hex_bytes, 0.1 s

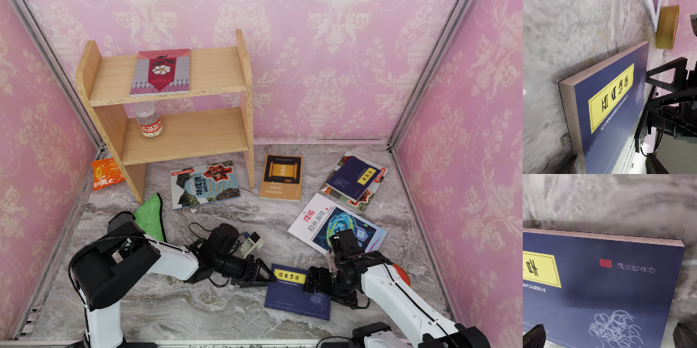R 164 849 273, -32 95 6, 93 32 -19, 88. L 22 846 306, 87 46 -18, 44 -89 -11, 49. Camera 877, 0 78 63, 100 0 0

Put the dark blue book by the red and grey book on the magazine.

7F880780F8008008000757FD80C81E7F87F681374D
